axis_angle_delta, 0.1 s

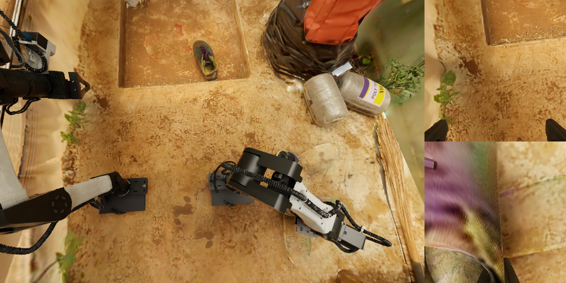R -156 -478 73, -14 -25 -96, -95 30 6, 10. L 299 268 302, 53 -3 -85, -8 -100 -2, 94. Camera -10 -123 744, 25 -5 -97, -6 -100 3

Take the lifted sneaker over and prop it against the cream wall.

right position: -0.1 -2.2 6.4; rotation: -0.99 0.12 -0.06 8.2; gripper: 0.0
left position: 3.4 -2.1 -0.6; rotation: 0.04 -0.55 -0.84 11.4
